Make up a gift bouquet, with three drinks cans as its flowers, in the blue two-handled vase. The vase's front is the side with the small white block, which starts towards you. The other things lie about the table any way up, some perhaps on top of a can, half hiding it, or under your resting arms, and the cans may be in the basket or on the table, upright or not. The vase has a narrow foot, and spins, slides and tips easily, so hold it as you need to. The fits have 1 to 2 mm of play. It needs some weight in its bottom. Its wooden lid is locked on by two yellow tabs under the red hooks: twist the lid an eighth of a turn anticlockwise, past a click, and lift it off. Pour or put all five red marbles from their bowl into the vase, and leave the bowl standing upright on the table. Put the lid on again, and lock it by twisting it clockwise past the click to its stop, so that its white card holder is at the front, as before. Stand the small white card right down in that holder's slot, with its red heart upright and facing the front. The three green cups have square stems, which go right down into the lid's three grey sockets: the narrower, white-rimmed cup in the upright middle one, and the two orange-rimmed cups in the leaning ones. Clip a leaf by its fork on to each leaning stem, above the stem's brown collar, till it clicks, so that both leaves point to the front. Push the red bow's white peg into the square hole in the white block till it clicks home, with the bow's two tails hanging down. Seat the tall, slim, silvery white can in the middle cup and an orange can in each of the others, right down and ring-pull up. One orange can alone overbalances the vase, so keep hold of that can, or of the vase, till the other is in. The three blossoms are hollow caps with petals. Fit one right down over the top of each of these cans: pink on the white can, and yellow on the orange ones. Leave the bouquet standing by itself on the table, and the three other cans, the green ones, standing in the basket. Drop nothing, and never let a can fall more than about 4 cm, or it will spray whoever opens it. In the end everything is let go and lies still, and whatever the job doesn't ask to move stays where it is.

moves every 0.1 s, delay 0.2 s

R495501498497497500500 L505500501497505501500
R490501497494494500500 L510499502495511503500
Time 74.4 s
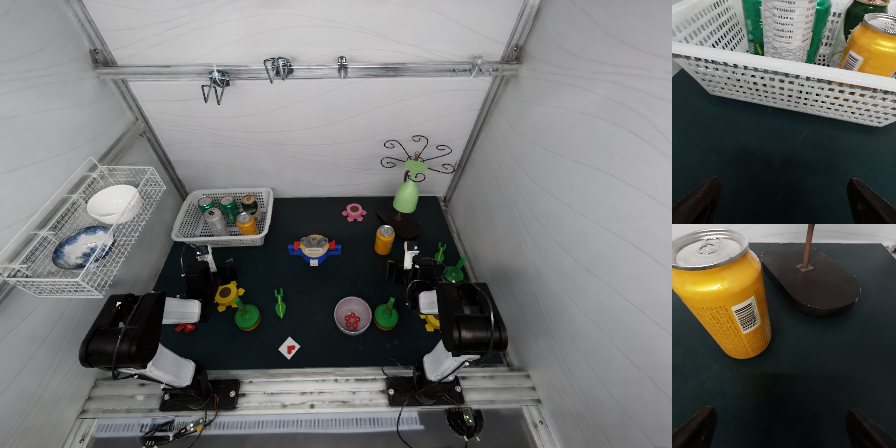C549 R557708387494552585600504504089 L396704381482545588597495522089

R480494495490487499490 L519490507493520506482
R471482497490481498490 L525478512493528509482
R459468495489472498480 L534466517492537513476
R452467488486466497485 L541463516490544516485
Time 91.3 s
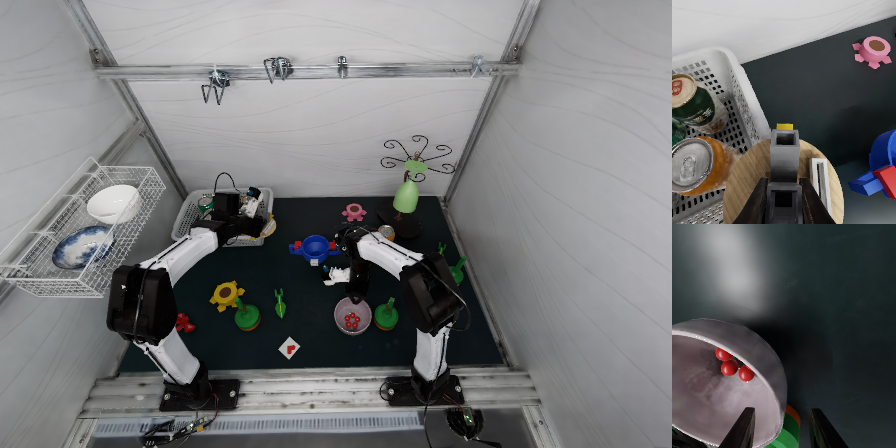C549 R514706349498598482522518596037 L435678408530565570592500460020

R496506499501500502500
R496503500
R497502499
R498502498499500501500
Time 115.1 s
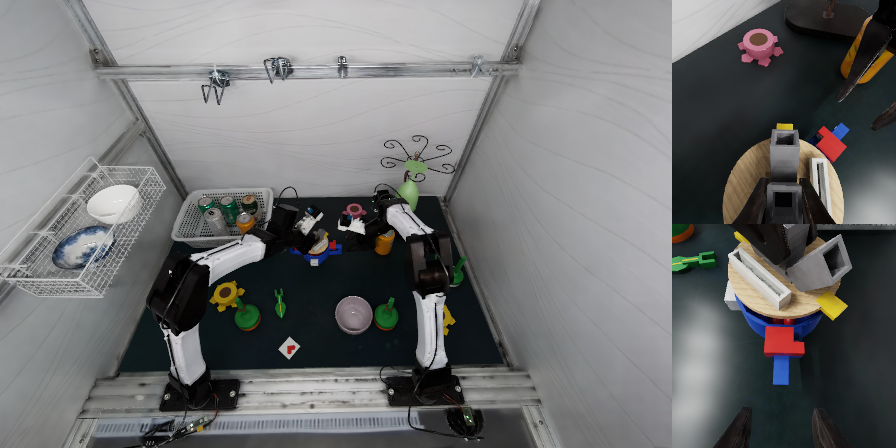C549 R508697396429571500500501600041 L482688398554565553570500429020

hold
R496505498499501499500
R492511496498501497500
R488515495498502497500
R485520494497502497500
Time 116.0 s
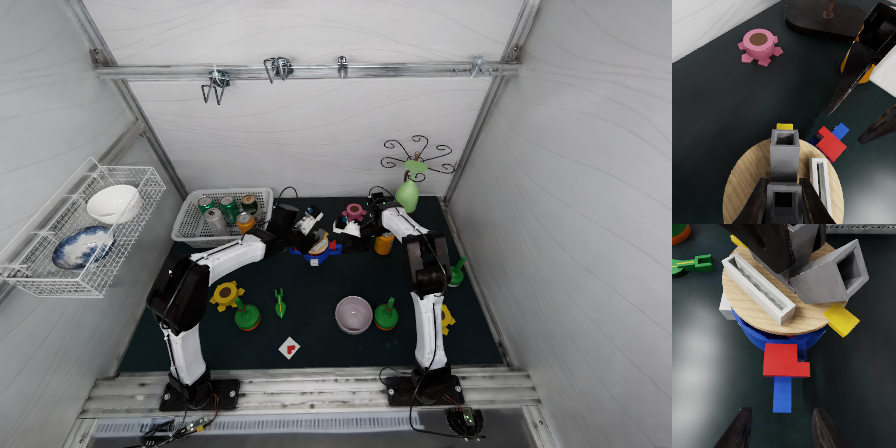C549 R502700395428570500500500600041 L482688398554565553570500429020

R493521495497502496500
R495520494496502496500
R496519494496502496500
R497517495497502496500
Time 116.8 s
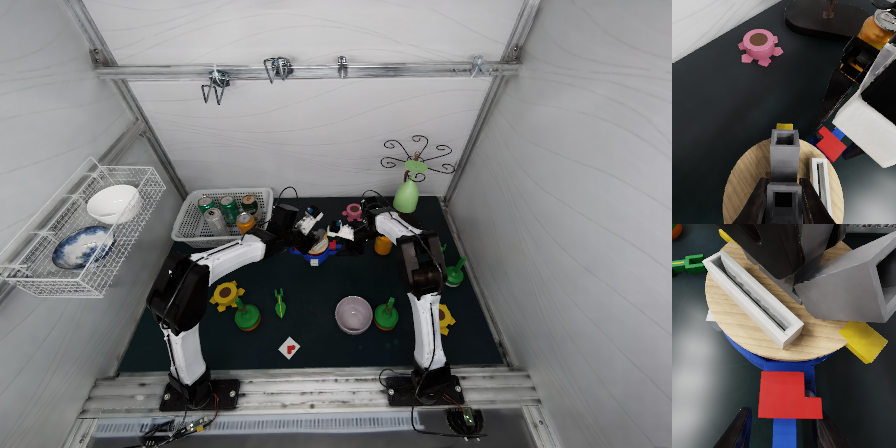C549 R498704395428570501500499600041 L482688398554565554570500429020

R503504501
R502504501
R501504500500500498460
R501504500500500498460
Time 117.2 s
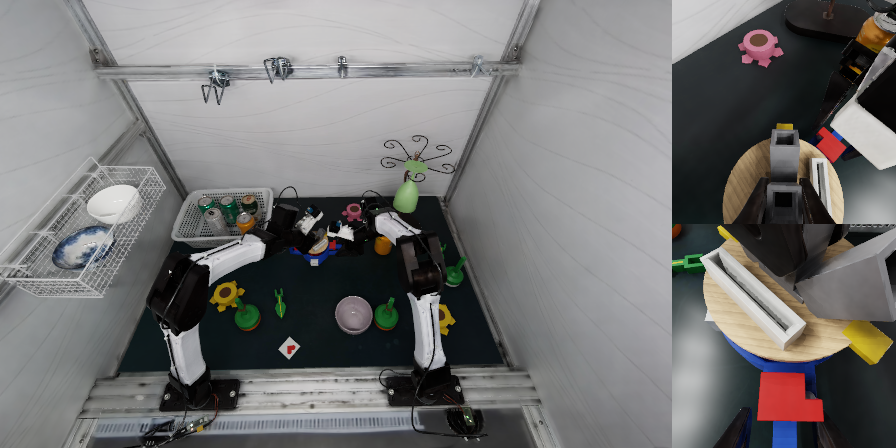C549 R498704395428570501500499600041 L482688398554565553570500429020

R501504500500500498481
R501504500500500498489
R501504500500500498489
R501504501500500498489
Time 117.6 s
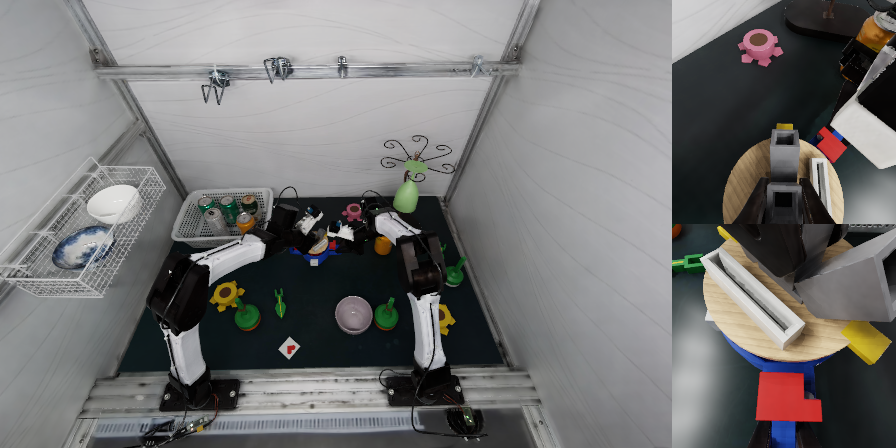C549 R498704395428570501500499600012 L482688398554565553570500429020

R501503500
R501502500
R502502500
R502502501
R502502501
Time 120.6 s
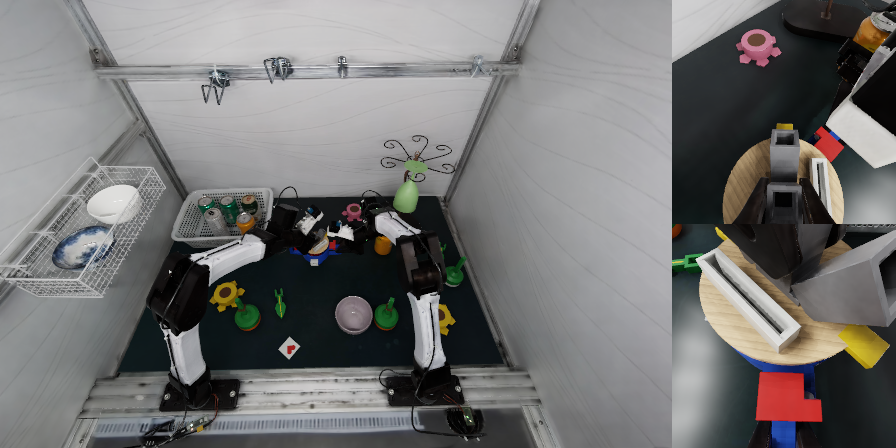C549 R498704395428570500500499600012 L482688398555565553570499428020

L500506500
L500506499
L500505499
L499504500
hold
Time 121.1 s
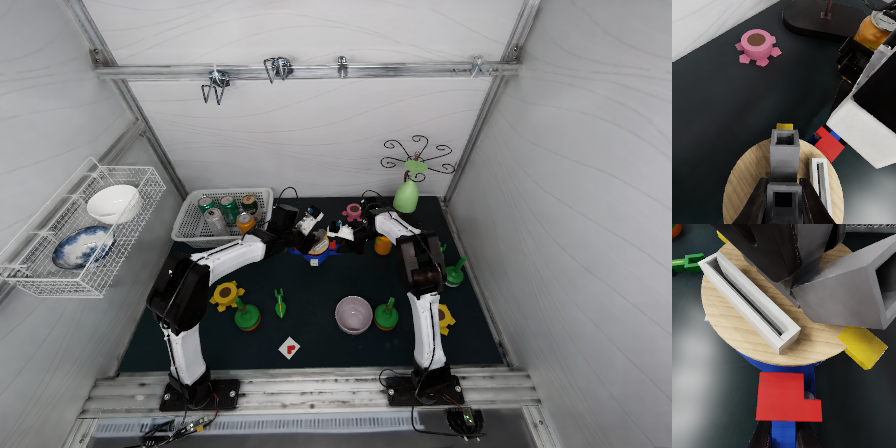C549 R498704395428570500500499600012 L482688398555565553570499428020

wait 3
L500501500
L500502500
L500504500500500501490
L500505500
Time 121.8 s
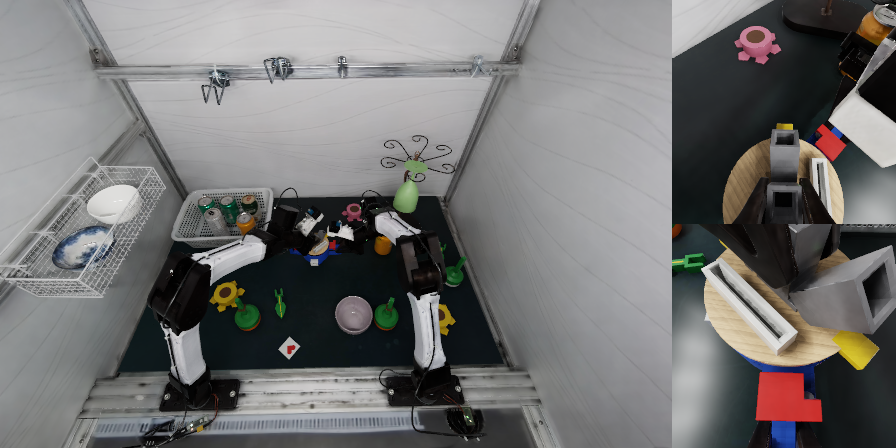C549 R498704395428570500500499600012 L482689398554565552570500428020

L500505500499500501490
L500505500
L500503500
hold
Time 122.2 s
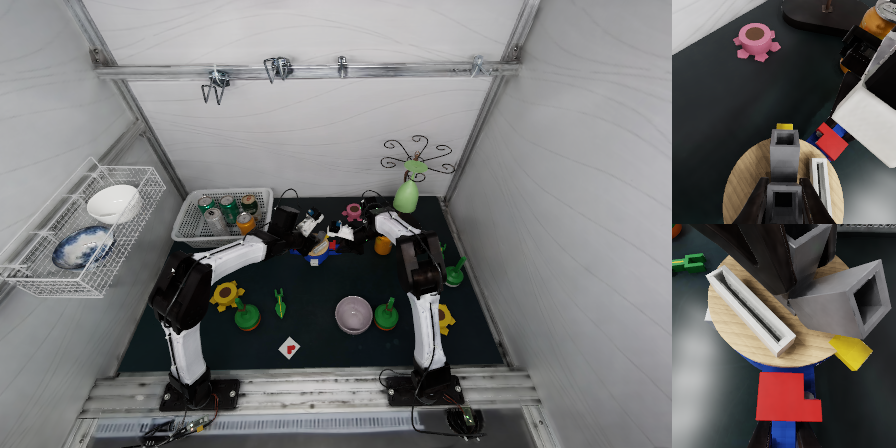C549 R498704395428570500500499600012 L482691398554566552570499428020

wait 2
L499501500
hold
L498504500499499501490
L497505499
L495508499498499501490
L494510498497499502490
L494512497496499502490
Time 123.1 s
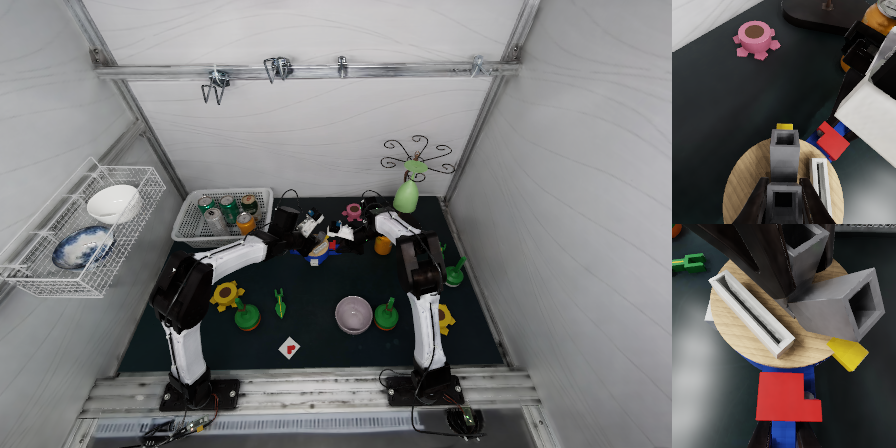C549 R498704395428570500500499600012 L482691398554566552570500428020

L494514495495499502490
L494517494495499503490
L493519493494499503490
L492521491493499503490
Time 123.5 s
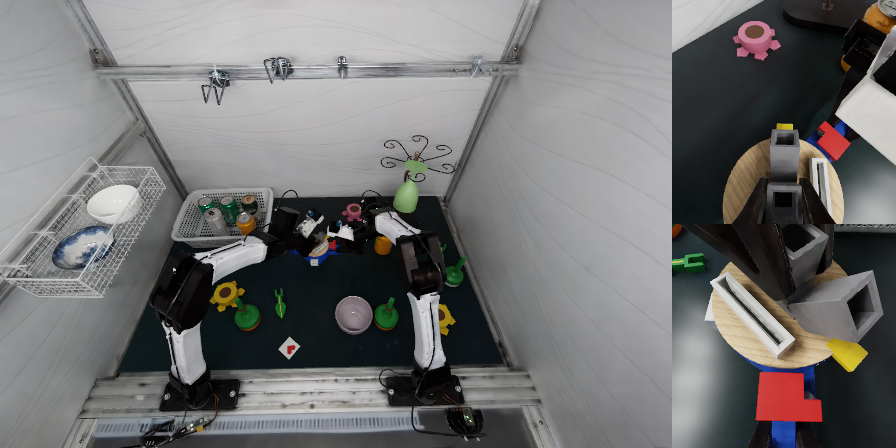C549 R498704395428570500500499600012 L482691398554566552570500428020

L491524490492499504490
L491526488491501504490
L491528486490502505490
L492529485490506505490
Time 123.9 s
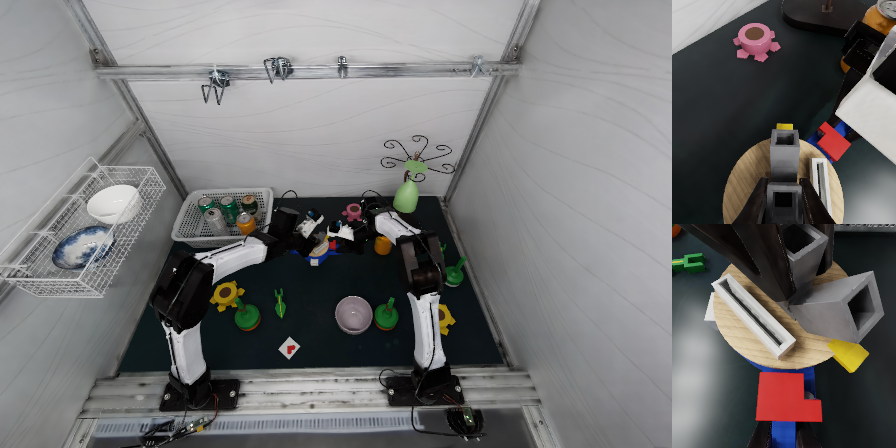C549 R498704395428570500500499600012 L482691398555565553569500428020

L492530483489509505490
L493529483489514505490
L493529483489517505490
L493528484489518505490
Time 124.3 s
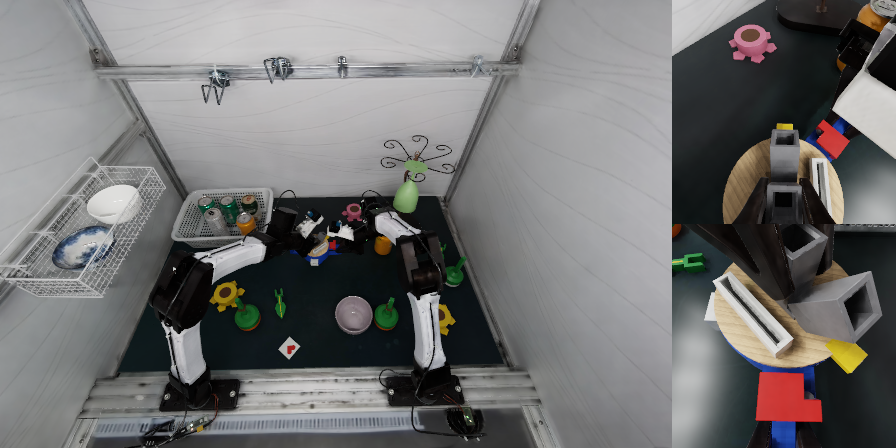C549 R498704395428570500500499600012 L482692398559564550565500424020

L492528486489516505490
L492527488489512505490
L491527490490508505490
L491527490490504505490
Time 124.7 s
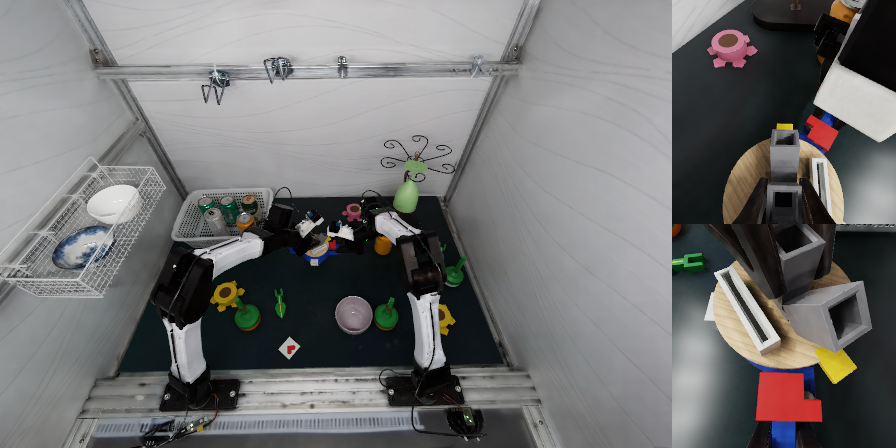C549 R498704395428570501500499600012 L482692397566564540552500414020

L491527490490502505490
L491527490489501506490
L491527490489501506490
L490527490489500506490
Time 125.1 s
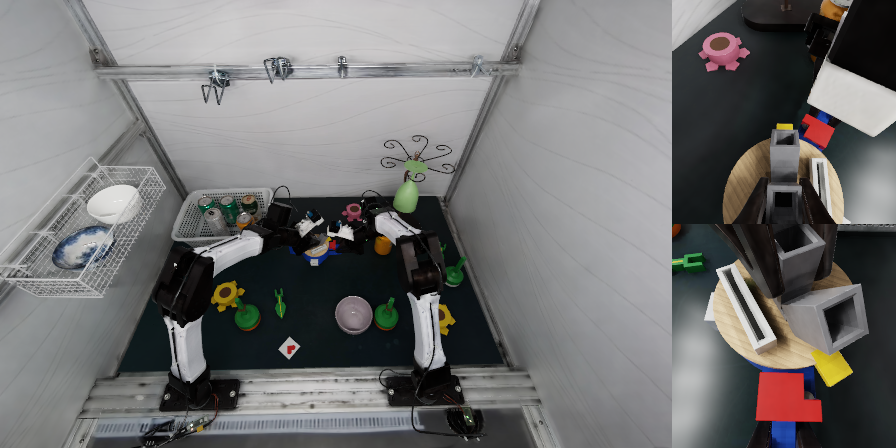C549 R498704395428570501500499600012 L482692397567564538549500413020

L490526490490500506490
L491527490490500506490
L491526490490499505490
L491526490490499505490
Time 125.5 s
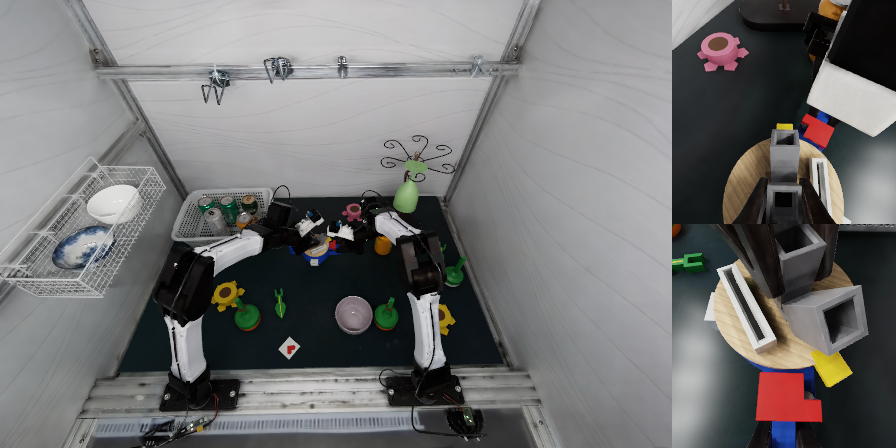C549 R498704395429570501500499600012 L482692397568564537548500412020

L491527488490502505490
L492527486491505505490
L493528484491510506490
L493529483491515506490
L493528482490520506490
L492528481491523506490
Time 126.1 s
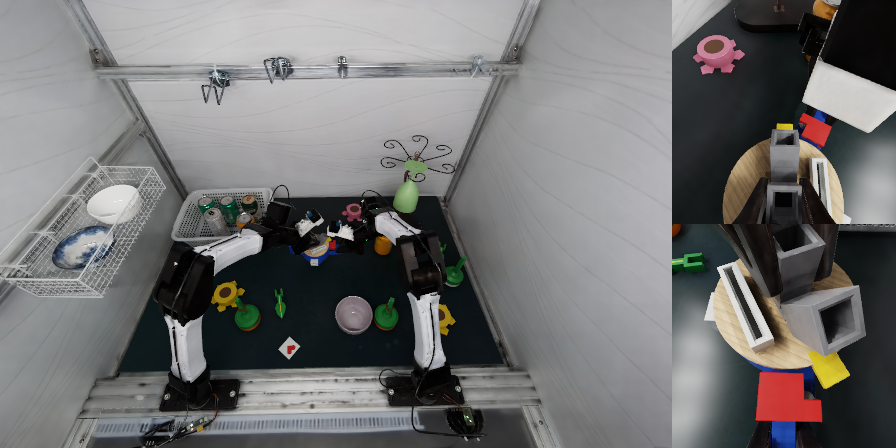C549 R498704395429570501500499600012 L483692397570563533542500409020

L492527481491525506490
L492526481491525506490
L491526482492525506490
L491525482492524506490
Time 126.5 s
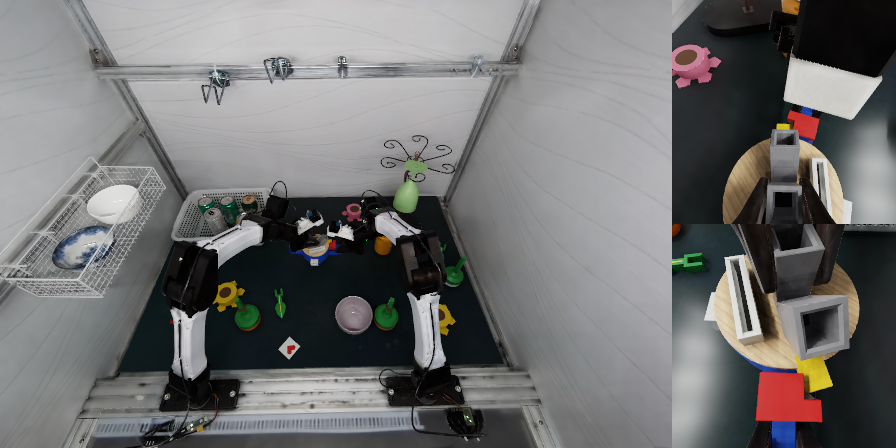C549 R498704395429570501500499600012 L483692397575564516521500402020

L491524484493522507490
L491523485494521507490
L491523488495516506490
L491522491495512506490
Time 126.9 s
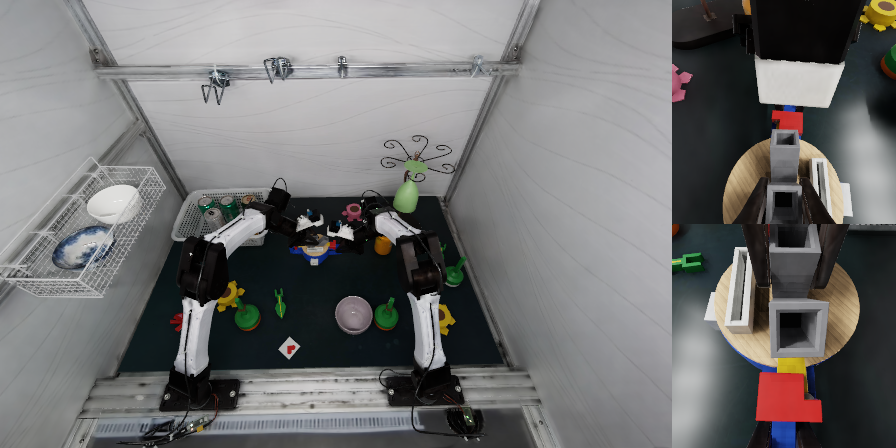C549 R498704396429570501501499600012 L483692397577564499498500400020

L492522492496509506490
L492522493498507506490
R499501500503497500490 L494520493499505505490
R500500500503497500490 L495518494500503504490
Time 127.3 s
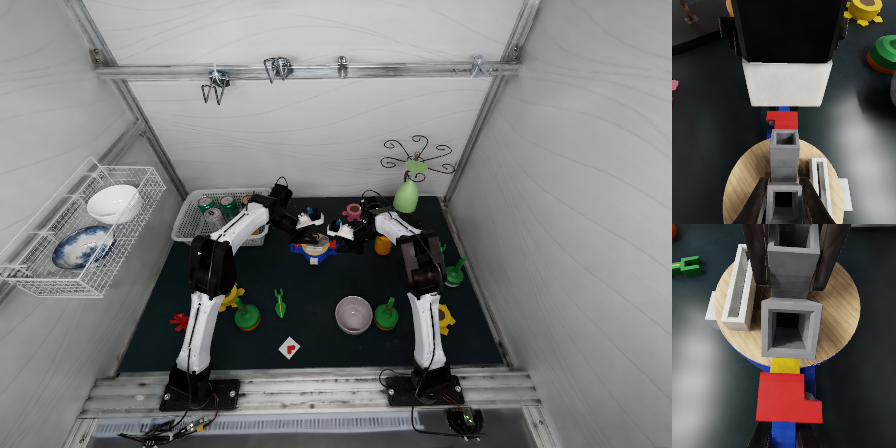C549 R498704396429570501503502600012 L483691397576564493493498400020

R500501499503497500490 L497514495501502503490
R500501499503497500490 L499510495501500501490
R499501499503497501490 L500507496502499501490
R499501499502497501490 L501503496502498500490
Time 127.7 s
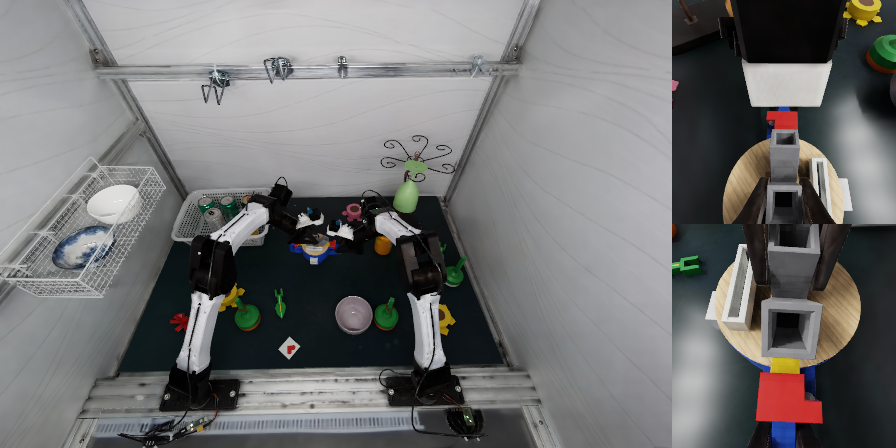C549 R498704395429571501503501600012 L483691397577564494493499400020

L500502497
L499502497
L499502497
L499502497
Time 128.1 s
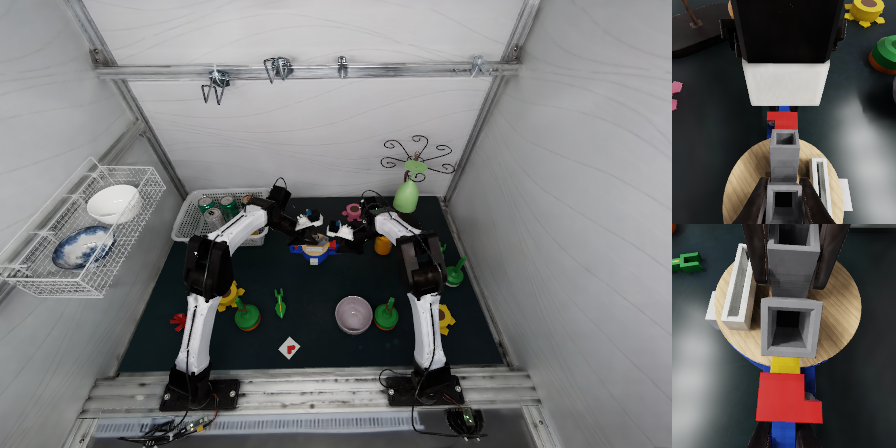C549 R498704395429571502502499600012 L483691397578563496494501400020

L500502497
L499502497
L499502497
L500502497
L499502497
L499502497
R499500500500498501530 L499502497
R499500500500498501530 L499502497
R498499499499499503523 L499502497
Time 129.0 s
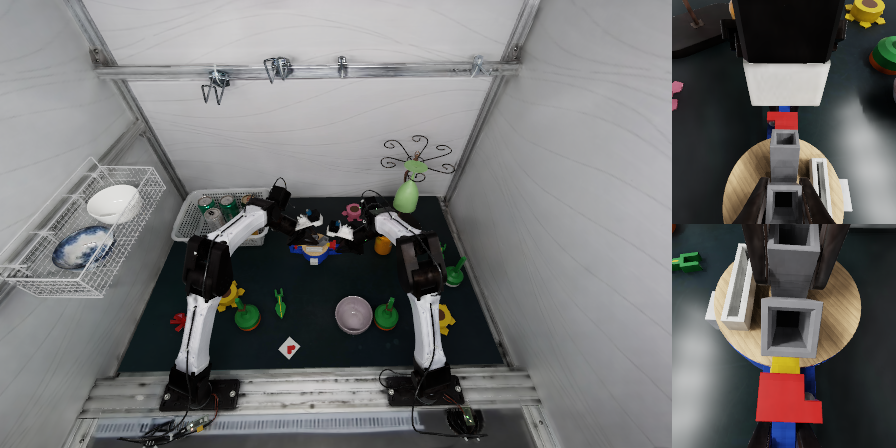C549 R499705396431572502501498600018 L483691397578563496495501400020

R494491500499500506500 L499502497
R492486501499501507500 L499502497
R492486501500501507500 L499502497
R493486501500500507500 L499502497499499502523
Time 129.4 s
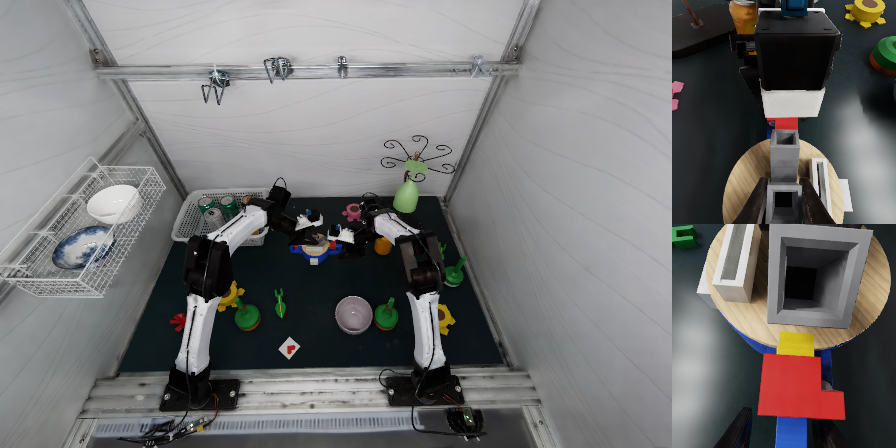C549 R500708395433575501500499600041 L483691397578563496495501400020

R494488502500501505500 L499502497499499502523
R496490502500501504500 L499501497499499501519
R498492502 L500497496
R499493502 L500496495
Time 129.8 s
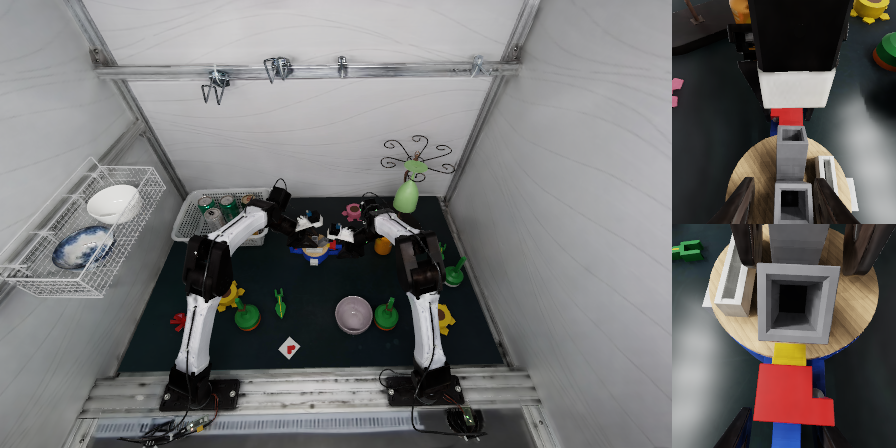C549 R499707395430571500500501600041 L482693397577564497495502400042

R500494502 L500495495
R504488502503499500500 L494489498499500500500
R507482503504499501500 L488484500501500500500
R512478502504499501500 L482480501
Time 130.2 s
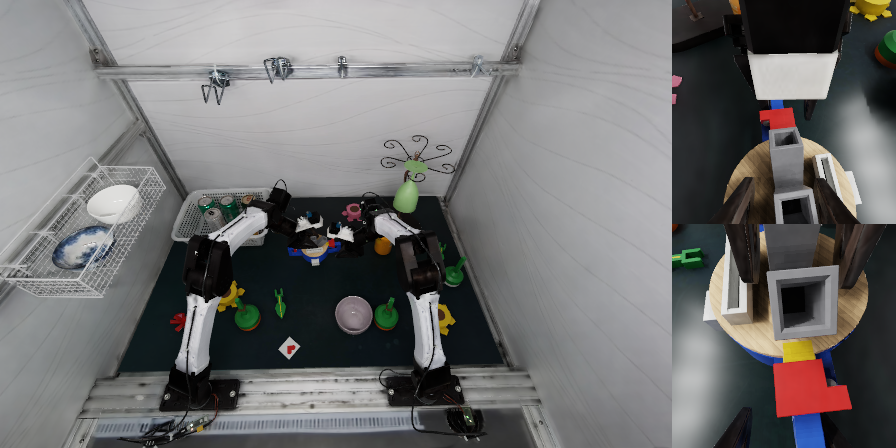C549 R499706395429570500501501600041 L482694397577564497496500400042

R514476500503498501500 L479475501
R515476498503498500500 L475472505504500501500
R515479497502497500500 L473470506507500502500
R513483496502497499500 L481471499510503504500
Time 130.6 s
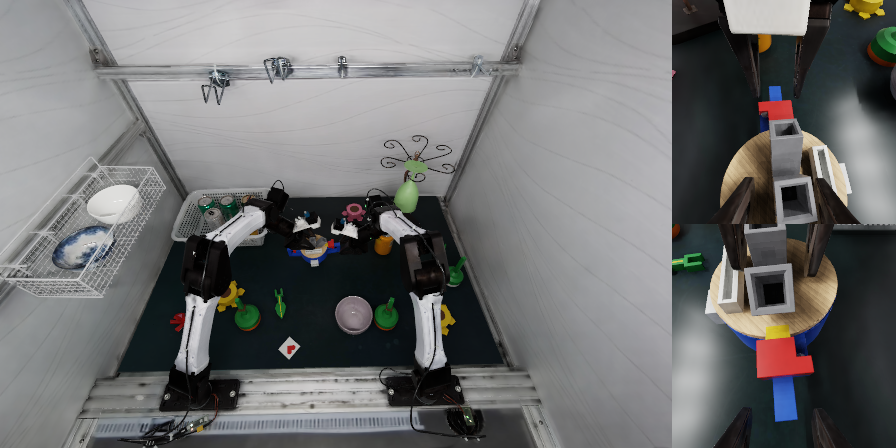C549 R503701397428569503502499600041 L478692396576565496496498400042

R510485498 L488475491512505506500
R506489497 L493471483516505510514
R502491496 L495470476519505513514
R501495495 L495474462518506519517
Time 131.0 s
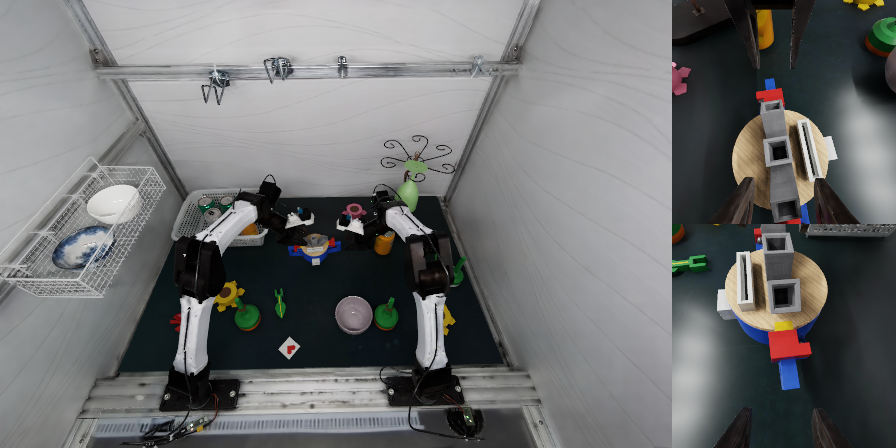C549 R506697398428569503502497600041 L473686395572570500493506400048

R500496496 L495480455518506523510
R499501495500499499500 L490493446514505528514
R498506494498499498500 L485506440509503531509
R498506494 L482517436505503533505
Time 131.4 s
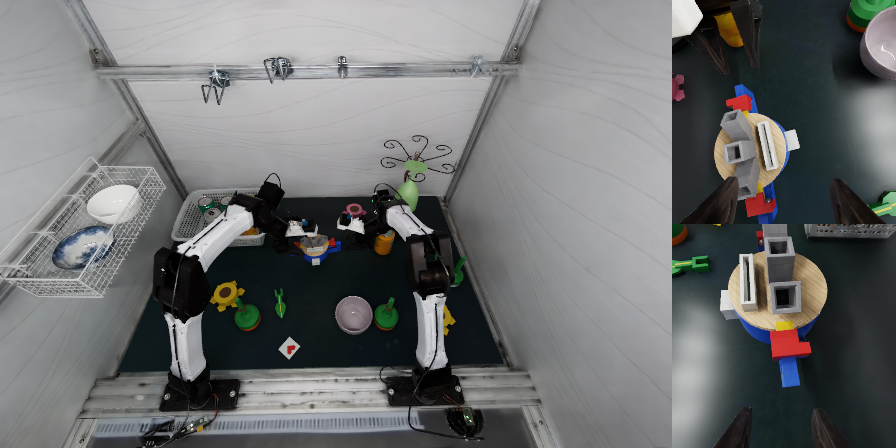C549 R507697397428569503502498600041 L474678378556583506483519403069

R499506494 L479523435503502533500
R499506495 L478526434503503532500
R499506495 L477526434504504531500
R500506495 L479525435505508528500
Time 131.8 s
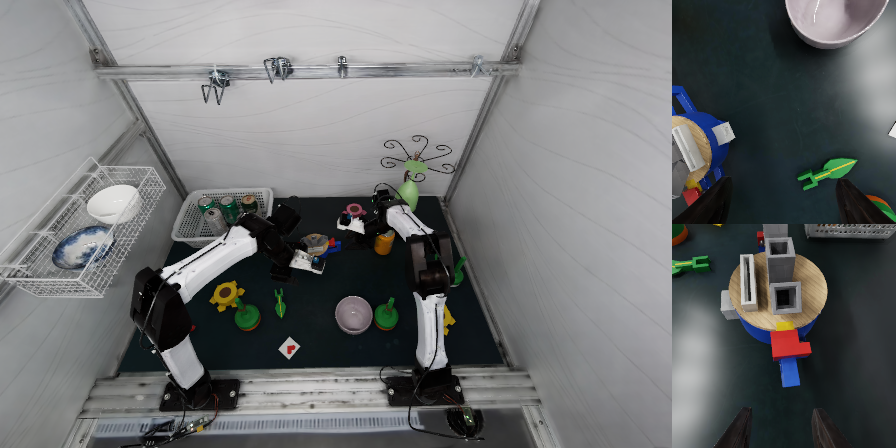C549 R507696397428569503502498600041 L472684353527596504467513406073

R500506495 L481524436505510525500
R500506495 L485524441505513521500
R500505496 L489524445505514517500
R500504497 L493523459504512512500
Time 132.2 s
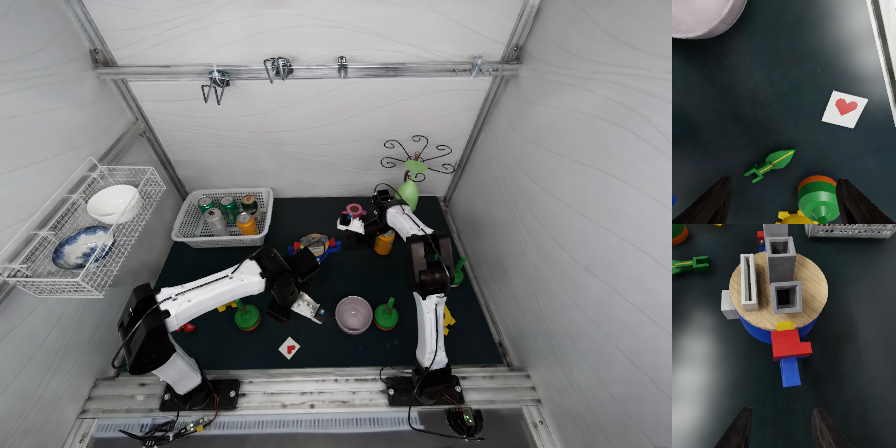C549 R507697397428569502502498600041 L469693328501600505449505414073

R500503499 L495522470503509508500
R501502500 L497518486502505504500
R501502500 L498516497502501502500
L500511503
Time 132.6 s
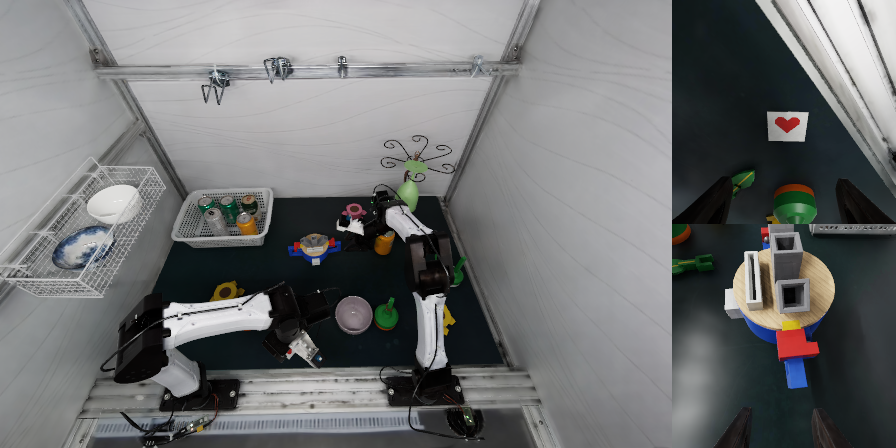C549 R506697396429570501501499600041 L466701314489599506437498423073

L501509504
L501506504
L501504504
L501503504
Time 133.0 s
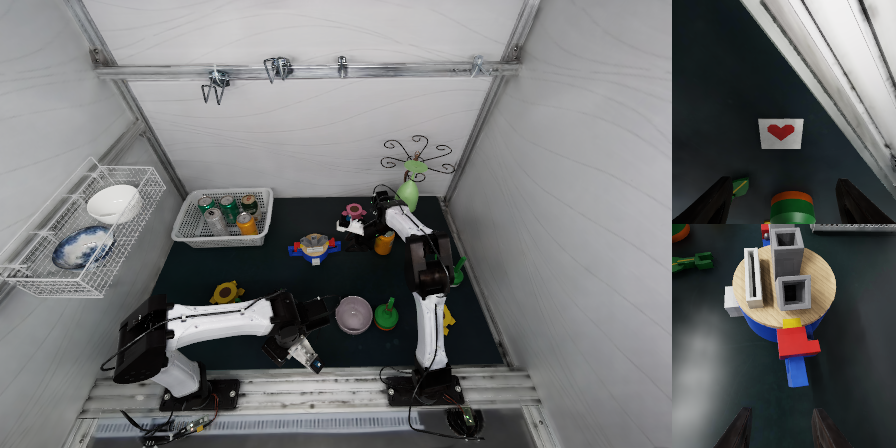C549 R507698396429571501501499600041 L466704313489599507436498423073

L501502504
L500502503
L500502503
L500502502
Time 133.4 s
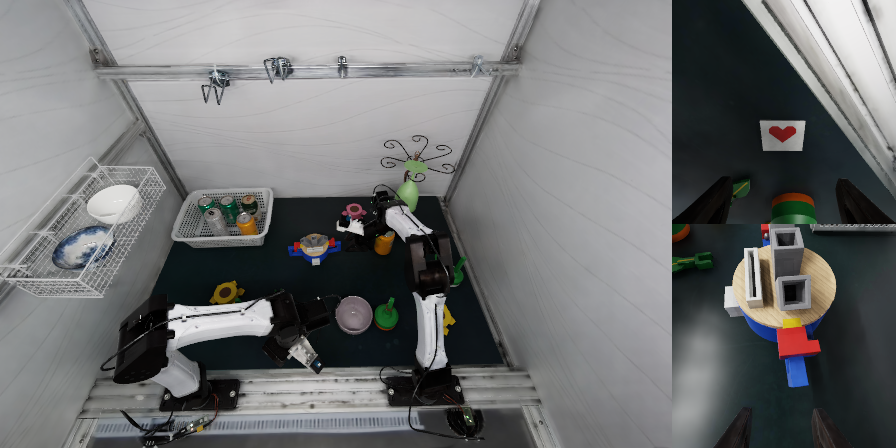C549 R507698396429571501501499600041 L466704314490599507437499423073

L500502502
L500502501
hold
hold
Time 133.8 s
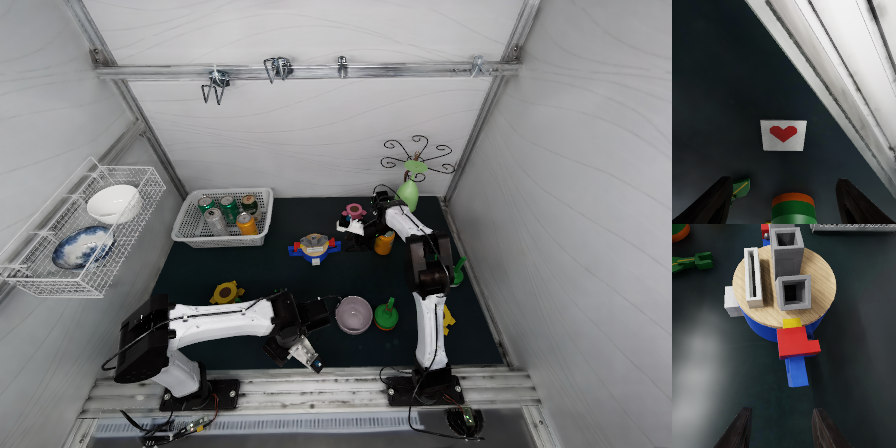C549 R507698396429571501501499600041 L466704314489599507437499422073

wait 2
L502502500
L503505499500500499500
L504507499500499498500
L504509498
L504510498499499498500
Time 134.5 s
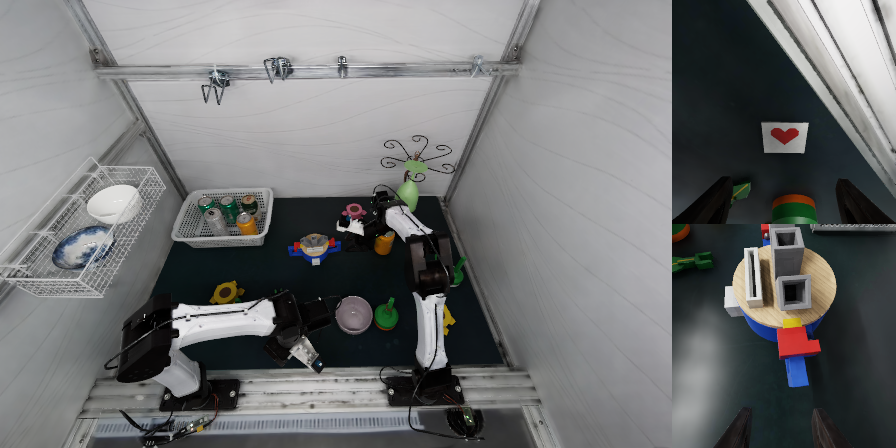C549 R507698396429571501501500600041 L467705314490599508437500422073

L504510498
L503510499
L501510499
L500510499
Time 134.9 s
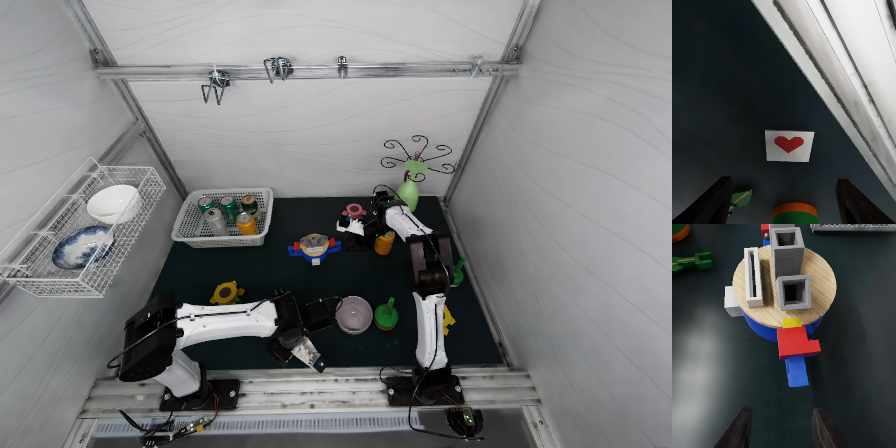C549 R507698396429571501501499600041 L468708315491599508438501421073

L499510500
L499510500
L499511501
L499511502
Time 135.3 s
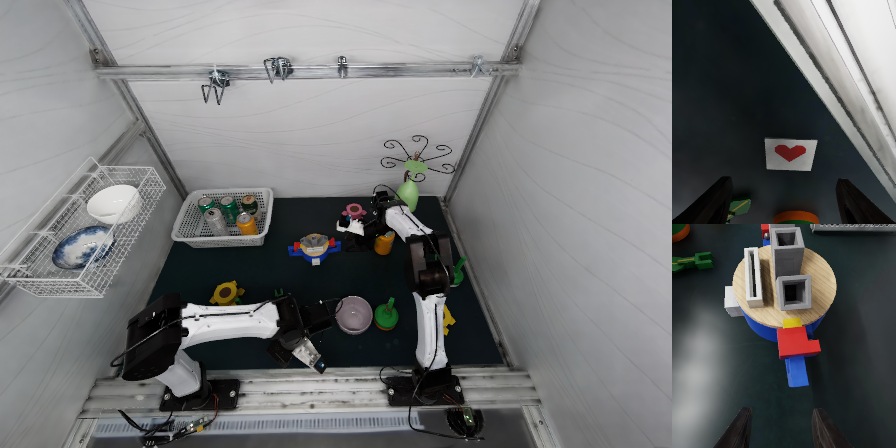C549 R507698396429571501501499600041 L468711315491599508438501421073

L498511502
L498510501
L498510501
L498510500
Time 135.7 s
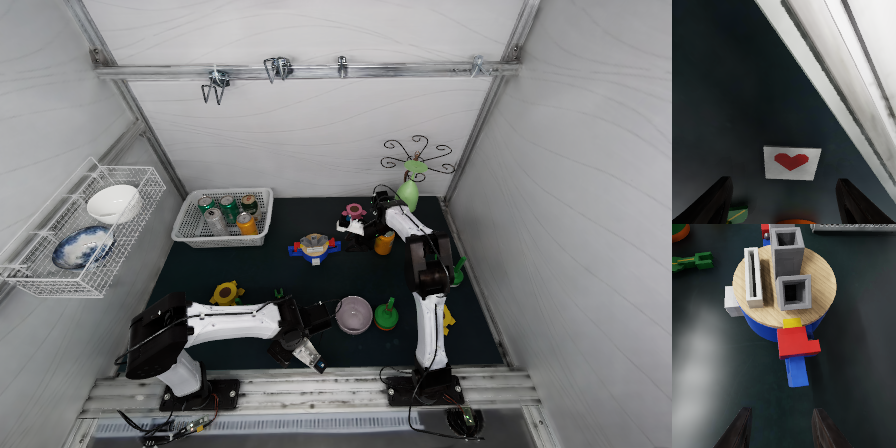C549 R507698396429571501501499600041 L467714315491599508439501421073

L498511500500502500500
L497511500
L498509500
L498509500
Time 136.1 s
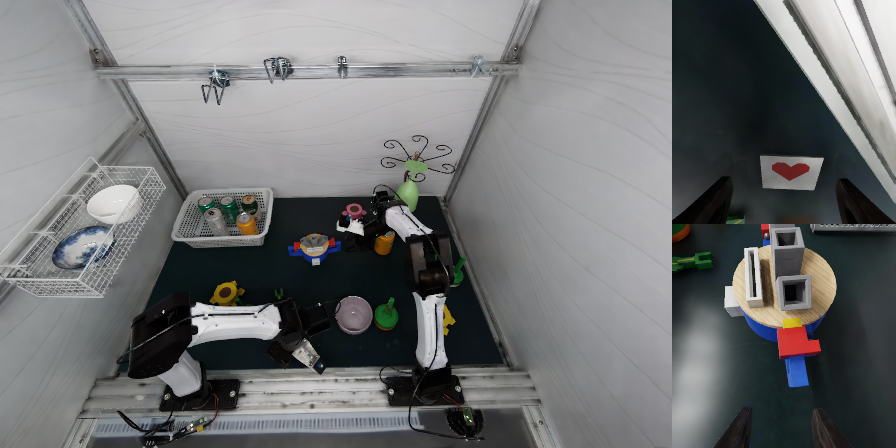C549 R507698396429571501501499600041 L467716315491599508439501421073

L499509500500502501500
L498510500
L497510500
L496510499499502501500
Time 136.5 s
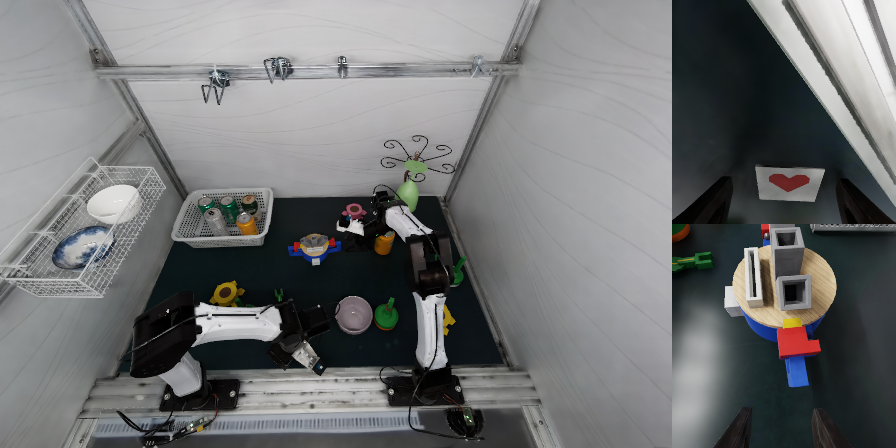C549 R507698396429571501501499600041 L467719315491599508439500421073

L495510499
L500500500500500500500
hold
L500499500
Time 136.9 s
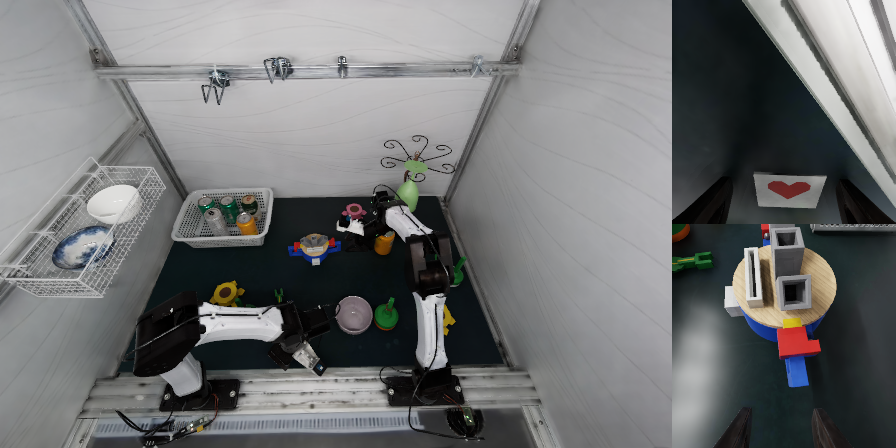C549 R507698396429571501501499600041 L467719315490599508438500421073

L501498501
hold
L501501500
L501504500
L501504500500500500480
L501503500500500500480
L501503500500500500489
L502503501
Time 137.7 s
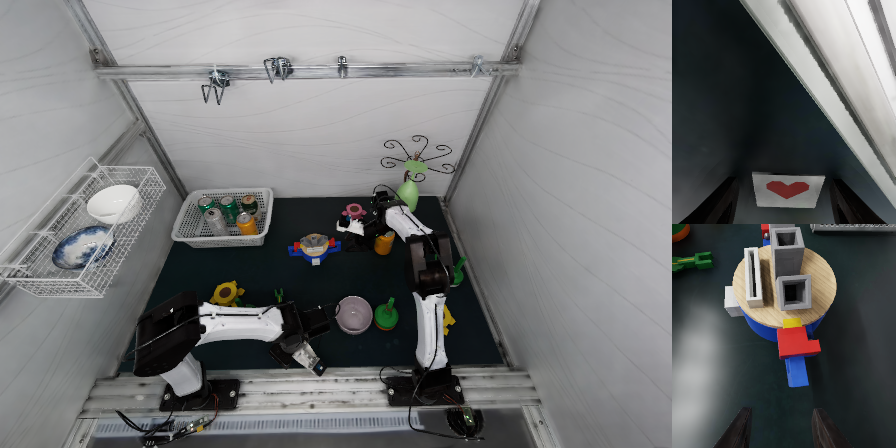C549 R507698396429571501501499600041 L466720315490599507438499421054

L502503501
L502503501
L502503501501500499488
L502503501501500499488
L502503501500500499494
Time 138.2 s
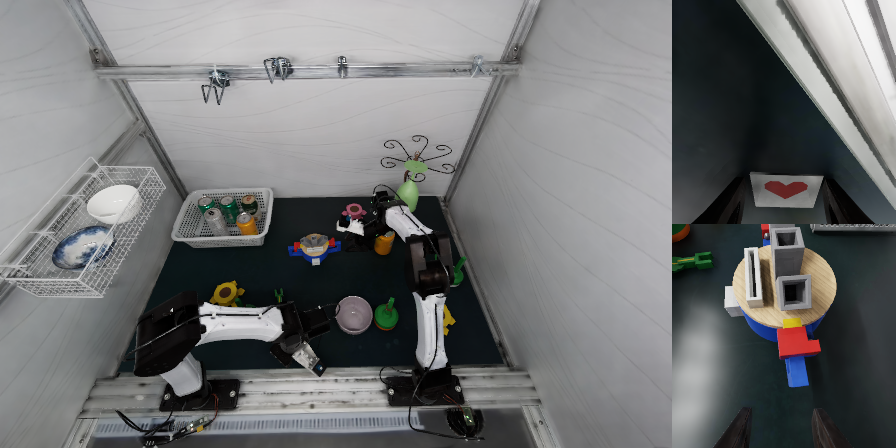C549 R507698396429571501501499600041 L466720315490599507438499421048

L502503501500500499495
L502503501501500499495
L502503501501500499495
L502503501500500499505
L502503501
L502503501
L502503501
L502503501
L502503501
L502503501
L502503501
L502495502501499499500
L503488503502498498500
L504480506503496497500
L505473510505494495500
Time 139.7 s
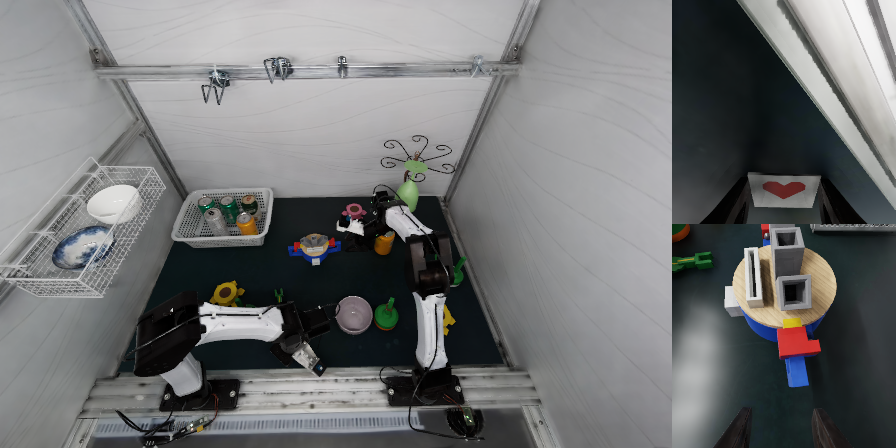C549 R507698396429571501501499600041 L466720315490599507439499421047

L510464516509490490500
L512458522513486486500
L511462528517481483500
L510467532520478481500
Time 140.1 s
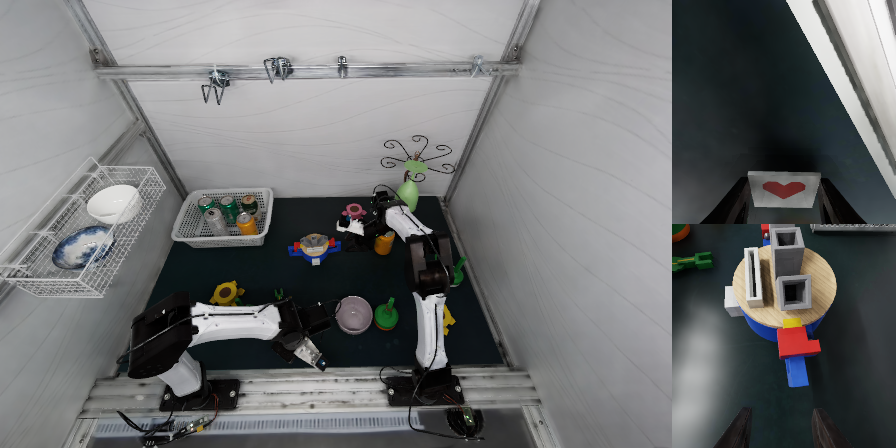C549 R507698396429571501501499600041 L469713318496599514445509417047

L511467540523472476500
L511465545526467472500
L513461551527462467500
L515456555529460463500
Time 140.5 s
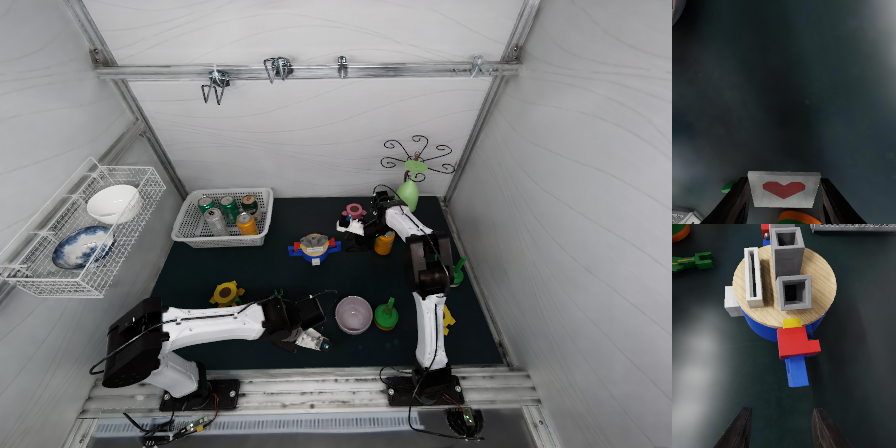C549 R507698396429571501501499600041 L471706327508594534469535411047

L516455558529458460500
L516453560529458458500
L517451561528458456500
L516451562527459454500
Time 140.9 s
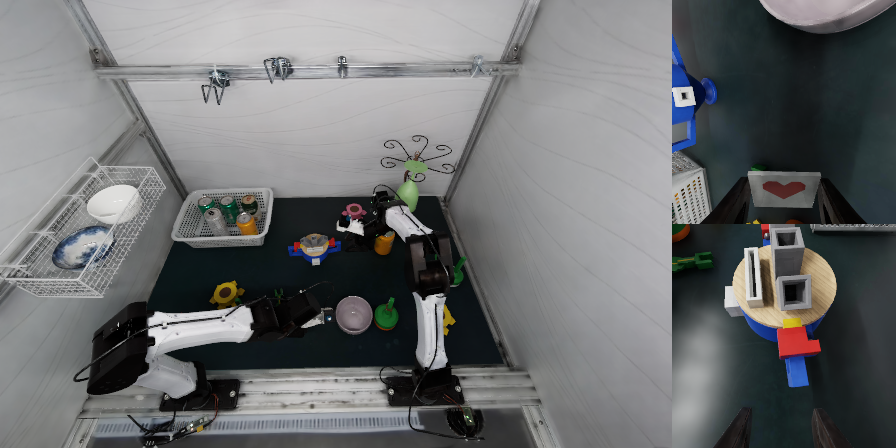C549 R507698396429571501501499600041 L474698341517577562516559421047

L515456562525461454500
L513456561525463454500
L512455558524467455500
L512451556524470456500
